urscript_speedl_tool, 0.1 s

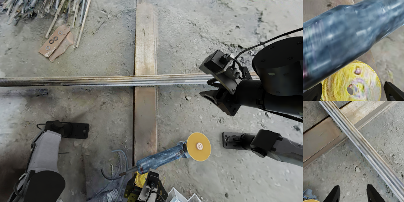R 156 347 95, -45 83 33, 60 1 80, 40. L -28 504 -220, 8 90 43, 95 6 -30, 91. Camera 564, -2 99 17, 100 3 0

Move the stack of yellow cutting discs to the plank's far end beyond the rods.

speedl(in_tool([0.000, 0.000, 0.000, 0.00, 0.00, 0.00]), a=5) # right
rq_move(144) # right
speedl(in_tool([-0.003, -0.008, 0.007, 0.05, 0.04, 0.04]), a=5) # left
rq_move(74) # left
